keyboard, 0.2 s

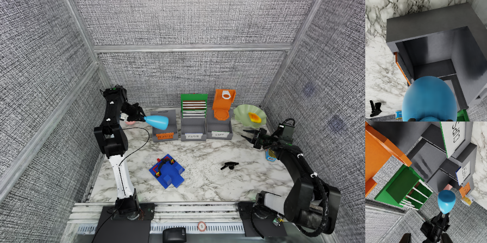R 320 653 481, -65 37 67, -33 65 -68, 25. L -242 662 607, 52 84 17, 0 -20 98, 25. Camera 856, -1 75 66, 100 2 0

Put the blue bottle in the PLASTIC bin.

L> d12 f2 w12 i1 l4 x25
